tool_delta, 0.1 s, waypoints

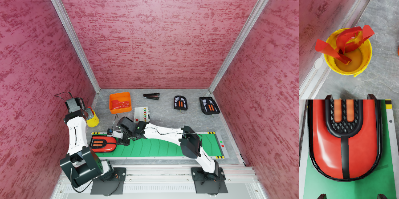R -192 767 295, -65 76 0, -1 0 100, 50. L -415 688 428, -31 79 53, 86 0 50, 36. Camera 892, 1 77 64, 100 -1 0

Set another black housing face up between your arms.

R472526478495496510472 L500500499499499501499
